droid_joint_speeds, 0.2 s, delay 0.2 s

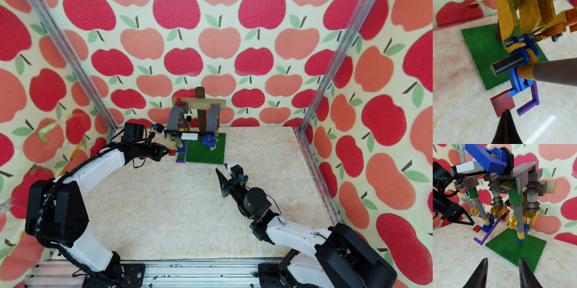R joints 40 75 20 58 8 0, 304 -78 222, 85 52 6, 52 -85 0, 36. L joints -9 101 75 -25 25 10, 441 168 157, 52 -50 -69, -52 -83 21, 0. Camera -59 -56 798, 65 0 -76, 0 -100 0

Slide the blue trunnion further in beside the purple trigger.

[0.00, 0.00, 0.01, -0.01, 0.00, 0.00, 0.61, 0.00, 0.00, 0.00, 0.00, 0.00, 0.00, 1.00]
